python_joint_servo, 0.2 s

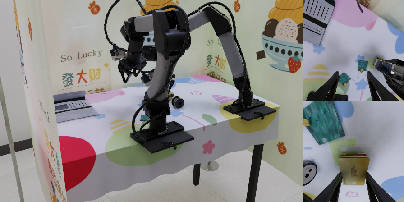R joints 42 115 83 -60 0 -43, 273 15 39, 0 -1 -100, 100 -8 0, 52. L joints -7 65 55 -58 0 -28, 249 203 144, 37 -4 -93, 34 -93 17, 64. Camera -823 785 523, 78 -50 -37, -54 -84 0
right.servo_j([0.736, 1.999, 1.457, -1.042, 0.003, -0.755])
right.gripper.move(0.052)
left.servo_j([-0.115, 1.137, 0.956, -1.008, -0.009, -0.491])
left.gripper.move(0.064)

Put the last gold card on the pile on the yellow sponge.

right.gripper.move(0.092)
left.servo_j([-0.126, 1.140, 0.952, -1.008, -0.012, -0.490])
